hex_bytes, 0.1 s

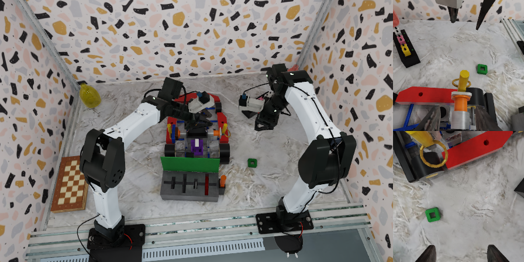R 223 727 499, -24 97 7, 33 1 94, 53. L 36 717 508, 88 47 1, 5 -6 -100, 37. Camera 910, -1 84 54, 100 2 0

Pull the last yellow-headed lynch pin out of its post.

8008008008008008006AB80480E81A8057F9812985
